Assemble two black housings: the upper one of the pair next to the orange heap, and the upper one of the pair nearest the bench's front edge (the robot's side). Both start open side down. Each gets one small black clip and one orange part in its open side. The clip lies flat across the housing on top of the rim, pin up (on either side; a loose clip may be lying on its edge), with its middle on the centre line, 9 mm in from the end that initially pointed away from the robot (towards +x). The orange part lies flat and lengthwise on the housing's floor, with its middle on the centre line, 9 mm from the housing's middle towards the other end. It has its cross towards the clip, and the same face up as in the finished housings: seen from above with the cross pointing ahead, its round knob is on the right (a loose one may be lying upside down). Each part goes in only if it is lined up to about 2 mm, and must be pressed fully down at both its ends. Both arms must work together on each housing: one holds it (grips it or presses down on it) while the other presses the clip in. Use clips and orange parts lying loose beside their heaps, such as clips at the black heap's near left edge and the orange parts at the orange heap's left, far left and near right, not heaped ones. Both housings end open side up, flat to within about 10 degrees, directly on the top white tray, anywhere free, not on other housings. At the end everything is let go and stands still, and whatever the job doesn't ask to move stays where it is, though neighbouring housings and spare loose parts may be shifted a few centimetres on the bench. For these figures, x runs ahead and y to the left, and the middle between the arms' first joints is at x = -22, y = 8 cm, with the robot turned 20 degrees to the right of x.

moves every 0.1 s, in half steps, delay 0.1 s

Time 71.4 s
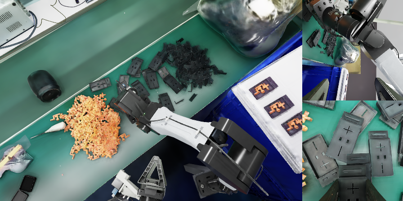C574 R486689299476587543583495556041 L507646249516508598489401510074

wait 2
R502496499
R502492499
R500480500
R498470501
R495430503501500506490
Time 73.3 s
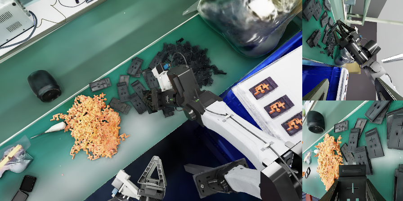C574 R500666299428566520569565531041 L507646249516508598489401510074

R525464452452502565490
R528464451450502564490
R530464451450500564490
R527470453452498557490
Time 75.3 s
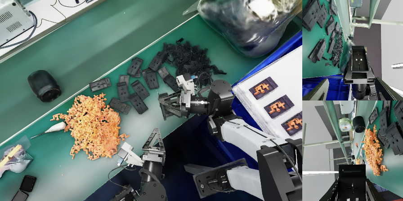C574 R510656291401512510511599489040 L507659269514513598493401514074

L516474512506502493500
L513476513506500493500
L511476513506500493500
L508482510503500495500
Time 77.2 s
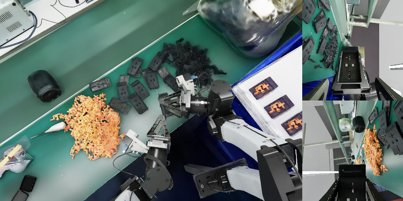C574 R510656291401512510511599489040 L511655279514511598491401512074

L506508518
L505506513
L504506507
L504504501
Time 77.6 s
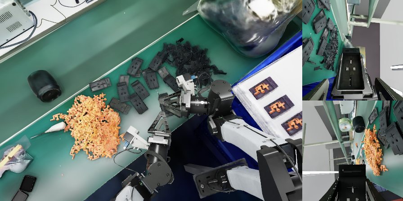C574 R510656291401512510511599489040 L512656282514511598491401513074

L504504501
L502504500
L502504500
hold
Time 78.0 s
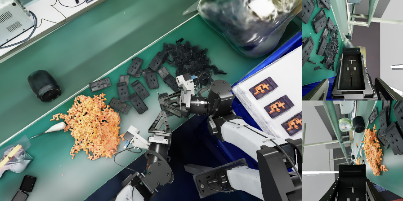C574 R510656291401512510511599489040 L512656282515512598492401513074

hold
L500502500500500500460
L500500500500500500460
L500502500500500500479
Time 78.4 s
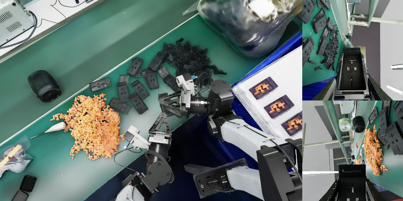C574 R510656291401512510511599488040 L512656282515512598492401513046

L500498500500500500490
L500498500500500500491
L500498500500500500491
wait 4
R500500500500500500515
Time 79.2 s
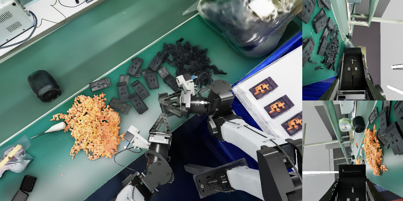C574 R510656291401512510511599489041 L512656282515512598492401513041

R500500500500500500515
R500500500500500500511
hold
hold
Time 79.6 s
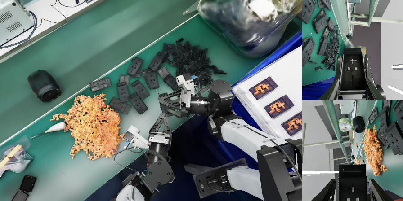C574 R510656291401512510511599489055 L512657282515512598492401513041

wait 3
R511498498
R523496497
R540492497503500497500
R551486493507498496500
R546486504511502480500 L492504498502500509490
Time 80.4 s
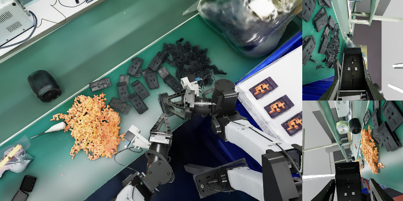C574 R515658291402517512514597479055 L513657282517513598493401514041

R537488517515506462500 L485510494504502519490
R531480536528508451471 L482526490502506535490
R533488551532512442471 L479544485501512549490
R537502554523516436486 L478560479498518561490
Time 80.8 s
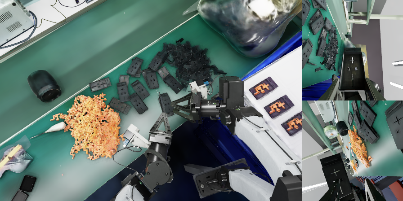C574 R521660289408537512531589468034 L512656282516510598501401510041

R539510552515518434500 L481568475498522569490
R540512550509520432500 L484572474497524573490
R540512548506522431500 L484576474497526575490
R543512547504524431500 L484580472497526577490
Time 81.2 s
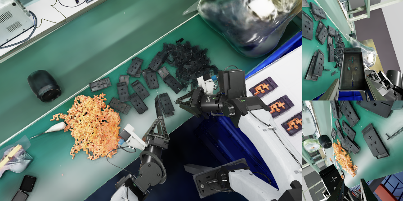C574 R527663294426565518557574464027 L508660280520513597530405506041

R545516547499526432500 L482582469496526579490
R547520546495528431500 L482580469496528579490
R549520546493530431500 L481580469497528577490
R551514547495532431500 L482578469497528577490
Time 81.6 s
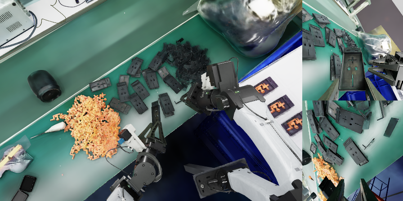C574 R532666297454587519575549456027 L505667278524519595561421500041

R550512549497532432500 L483580467497528577490
R551512547497532432500 L481578467499526578490
R549514546497532432500 L477578466497526577490
R543532545502526445500 L475576467497526577490
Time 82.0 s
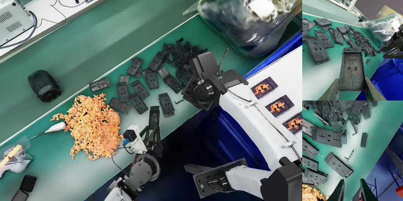C574 R538671300489598514582517445027 L503674276527526593584447491040

R537550543507522459500 L473574467497526575490
R527558535508516473500 L475574466494524569490
R519562523506510483500 L477566466496520563490
R515546506501506488500 L480556471496518552490
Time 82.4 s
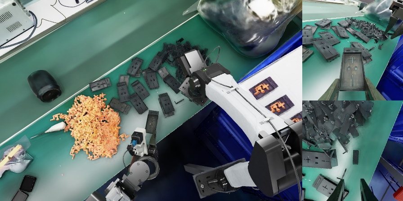C574 R542679306508598515579503438027 L501680274526534590596478481040

R511526498500504492500 L480554471496516546490
R506510501501504494500 L484544474492512533490
R505508503501504494500 L485538476491508522490
R505508503501504494500 L487532478491504514490
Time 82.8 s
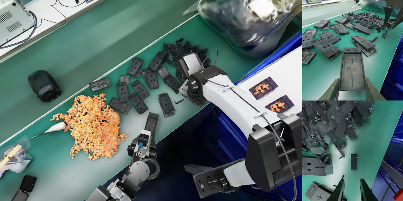C574 R543682306510598515578501438027 L500684273526537589596496474040

R505508503501504494500 L488528479492502508490
R503506503 L488528481492502506490
R502504500 L486528480490502506490
L490524483492502506490
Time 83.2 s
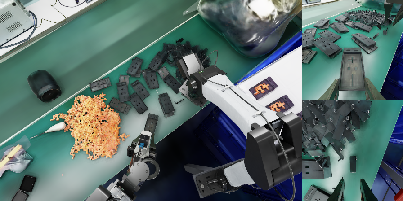C574 R544683307513598515577500437027 L499685272525538589596499473040

L494514488495500503490
L497510493
L499506496
hold
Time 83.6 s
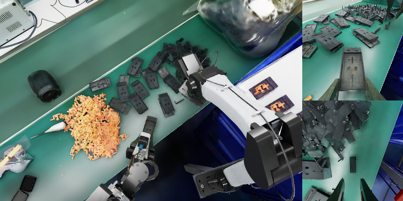C574 R544683307513598515577499436027 L498687270524541588596500473040

hold
hold
R503516503 L500504500
R506528508 L500510500
R511534505 L500516500
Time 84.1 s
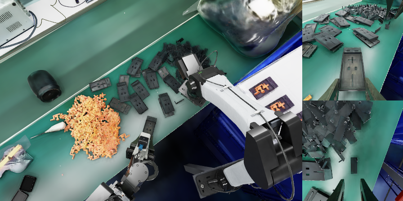C574 R543685307513598516577500436027 L498688270524541588596500473040

R512526503 L500514500
R512520503 L500510500
R511516505 L502506500
R511518505 L502506500
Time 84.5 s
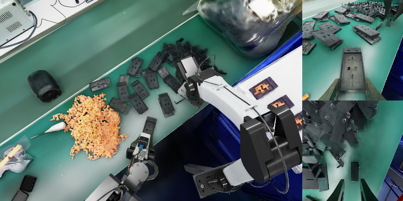C574 R544689308513598516577500436027 L498690270524541588596500473040

R511516505498498500500 L502506500
R512516503 L501506502
R510516502 L501508502
R508512502 L501506502
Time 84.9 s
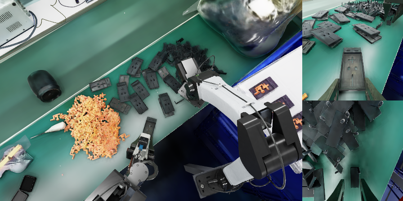C574 R544692308513598516577500437027 L498691270524541588596500473040

R508506502 L502506500
R508504502 L502504500
R508504502 L502504500
R508504502 L500504500
R508504502 L500504500
R508504502 L502504500
R508504500 L502504500
R508504502 L502504500
R508504502 L500504500
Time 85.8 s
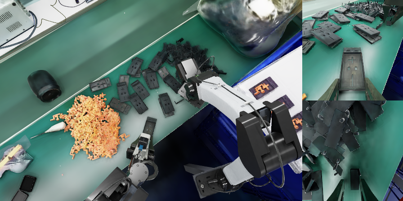C574 R544693308513598516578500437027 L498691270524540588596500473040

R508504500
R508504500
R508504500
R508504500
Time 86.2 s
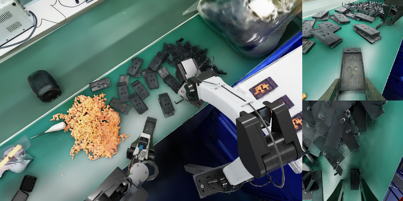C574 R544693308513598516578499437027 L498691270524540588596500474040

R508502500 L500506500
R508498500 L500508500
R508500500500500502482 L500508500
R508500502500500502482 L500506500
R506498499498500501492 L500506500
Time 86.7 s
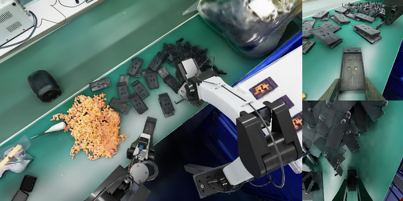C574 R544693309513598516578500437015 L498691270524540589596500474040

R507498497 L500506500
R507498497 L500506500
R507498497 L500504500
R507498497498500500506 L500504500
R504498499
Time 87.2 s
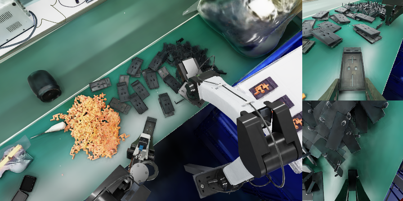C574 R545693309512598516578500437012 L498692270524540588596500474040

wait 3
R498494500 L501504502
R498490500 L501506502
R498482500 L502506500
R497472503 L500506498
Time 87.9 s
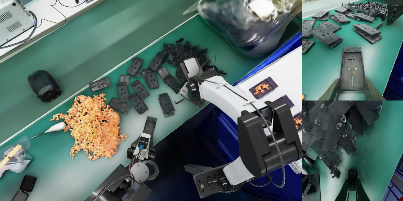C574 R546693308513598514578499437012 L498692271524540589597500474040

R492442506 L497508495
R485412513509498504500 L497508495
R464414522517476508500 L499508494
R446430522518454510500 L499508494
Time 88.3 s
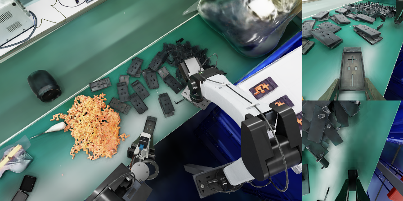C574 R547688304515598509578493438012 L499692271524539589597500474040

R439458506513436507500 L499506494
R436470500509430506500 L499506494
R436476491506426508500 L499506494
R437482488504424507500 L497506495
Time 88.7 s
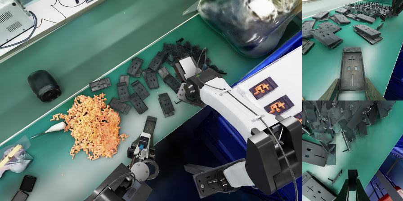C574 R540682304510598516593496463012 L499692271524539589597500474040

R438486484503422507500 L497506495
R438486484503422507500 L497508493
R436484483504422507500 L499508494
R434484483504422509500 L499508494
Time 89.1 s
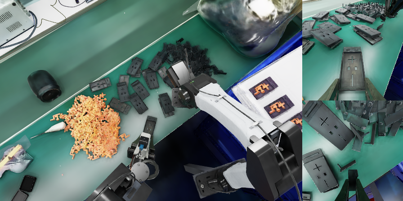C574 R533682301504598517600496500012 L499692271524539589597500474040

R434484483504422509500 L497506493
R435484481502422509500 L497506493
R435484481502422509500 L497506493
R432482482504422511500 L499506494
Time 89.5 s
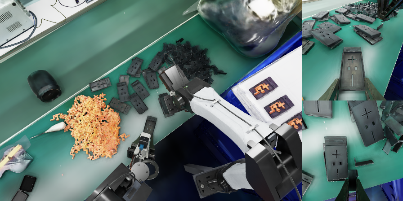C574 R526682297498599516593496537012 L499692271524539589597500474040

R430482484504422511500 L499506494
R427482485504420511500 L499506494
R425480487504420511500 L499504496
R422480490503420513500 L497506495
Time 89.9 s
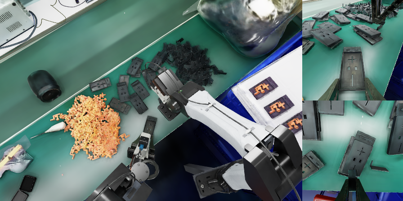C574 R520682293492599512572497569012 L499692271524539589597500474040

R422484484502420511500 L497504495
R423488478500422510500 L499504494
R433496468500442510500 L499506494
R445502465500462510500 L499504494
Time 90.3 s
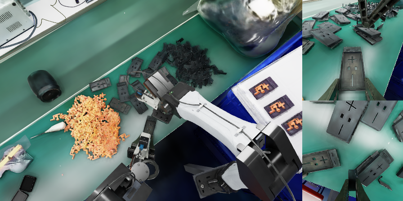C574 R512682290488599507541498591012 L499692271524539589597500474040

R457506465500478510500 L499506494
R467512466500488510500 L499506494
R477510474498494508500 L497506495
R481500483498498508500 L497506495
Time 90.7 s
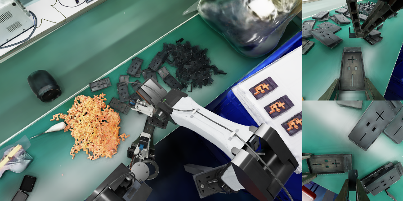C574 R508684285486599506530498596012 L499692271524539589597500474040

R479492493500500510500 L497506493
R481492496500500510500 L499506494
R481492494498500510500 L499506494
R481492494498500510500 L499504494
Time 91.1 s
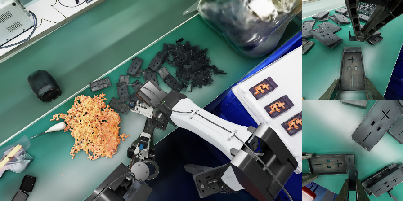C574 R507685284486599506529498596012 L499692271524539589597500474040

R485492494498500508500 L499506494
R489492495 L499506494
R494494499 L499504494
R496494501 L499506494
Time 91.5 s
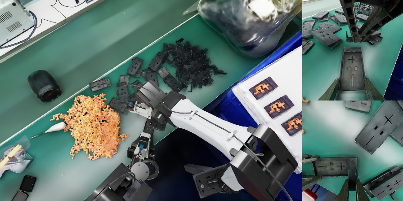C574 R506685283483598505529500596012 L499692271524539589597500474040

R498494501 L499504494
R500496502 L497504495
L497504495
L499506494
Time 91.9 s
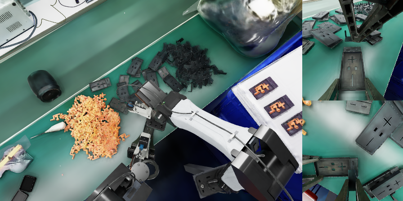C574 R505684283482598505529501596012 L499692271524539589597500474040

L501504496
L500504500498500500490
hold
hold
hold
L501502496
L501502496
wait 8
R497502503
R494506507500498500500
R491510510
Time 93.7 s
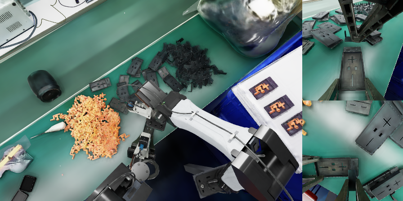C574 R505684284482598505529500596012 L499692271523539589597500475040

R492512508
R494512507
R497512505
R497512505
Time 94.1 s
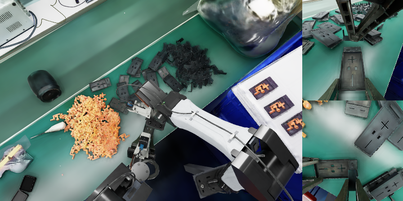C574 R504684284481598506529500596012 L499692271523539589597500475040

R497512505
R497512505
R495506505
R494500507
R495496505
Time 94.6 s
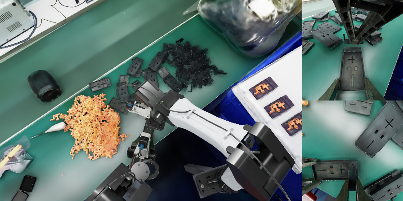C574 R504686284482598505528501596012 L499692271523539589597500475040

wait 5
R502502500
R502506499
R502512499
R502518499
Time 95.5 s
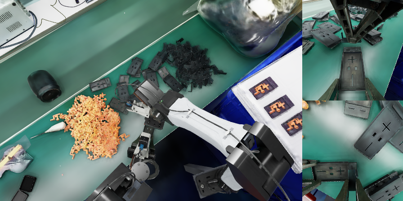C574 R504685285482598505528500596012 L499692271523539589597500475040

R505522495
R508526492
R511524488
R516520485
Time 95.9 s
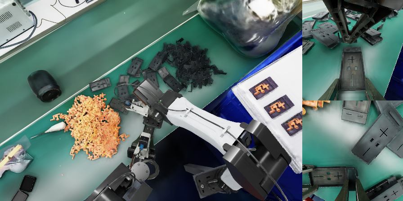C574 R502686286480598507528499596012 L499692271523539589597500475040

R516518483495498495500
R516518483495498495500
R516518483495498495500
R518518484495500495500
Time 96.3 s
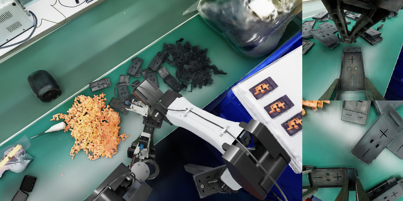C574 R502687286480598507527499596012 L499692271523539589597500475040

R513514489
R508508494
R503504497
R502502499
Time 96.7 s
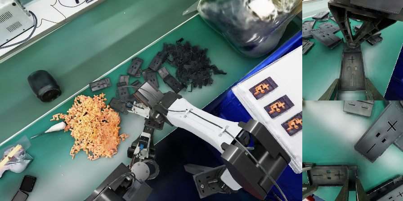C574 R504689285482598505527500596012 L499692271523539589597500475040

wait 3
R500502500
R500506502
R500510502
R502512500
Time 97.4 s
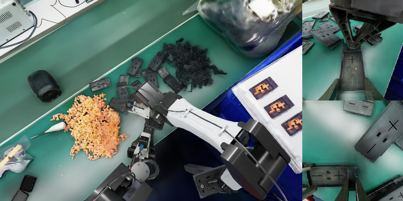C574 R504689285482598505527500596012 L499692271523539589597500475040

R500514500
R502514499
R502518499
R502520500
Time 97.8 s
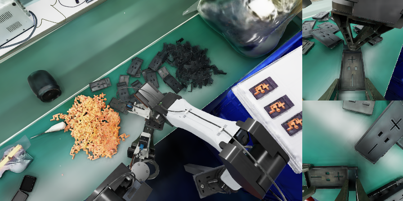C574 R504690285482598505527500596012 L499692271523539589597500475040

R500514500
R500510500
R500510500
R500510500
R500510500 L499502498
R500510500 L499502498
R500510500 L501502496
R500510500 L501502496
R502510499 L501502496
R502510500 L501502496
R500510498 L501502496
R500510498 L499502498
R502510500
R500504500 L501502496
R500498502 L501502496
R500498502500500500514 L501502496
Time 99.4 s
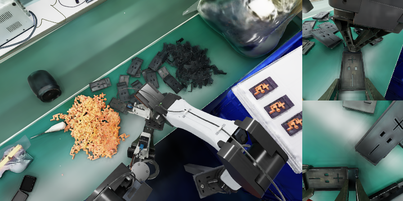C574 R504691285482598505527500596012 L499692271523539589597500475040

R498498501500500500508 L501502496
R499500504 L501502496
R500500508 L501502496
R501498506 L501502496
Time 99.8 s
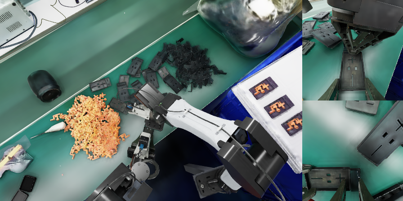C574 R504691284481598504526502596021 L499692271523539589597500475040

R503498507 L501502496
R503498507 L501502496
R501494506 L501502496
R501488506 L501502496
R500478508 L501502496498500500516
R501466513 L502500499498500500516
R507446530504510501500 L499500498500500500511
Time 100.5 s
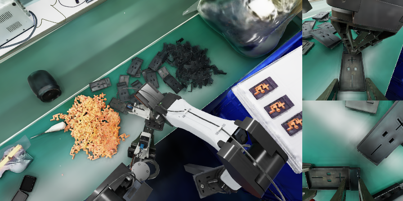C574 R504691284483598503526502596021 L499692271524539589597500474049

R511430550505516503500 L495500497
R521434550507536504500 L495496495
R527444543509550506500 L495492495
R534452530507562506540 L495476497
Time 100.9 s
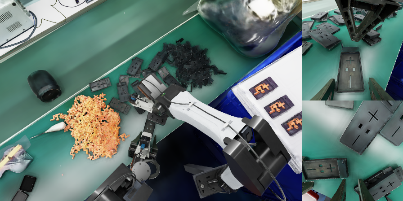C574 R508686289485599504537502593021 L500692272524539589597500474055

R541456526507570506540 L495460497
R546462521503574503527 L491430496496498499500
R552468516502574500508 L486400497492498498500
R554472516502576500500 L481366502484500496500
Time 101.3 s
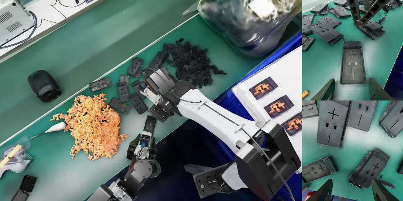C574 R513682293486599510564501576066 L497692268520552583597505474055

R554470515502576500500 L484336517479498491500
R556470515502576500500 L469332518478500489462
R556470515504576501500 L453348510478502489462
R554470516504576501500 L428398494481506492483
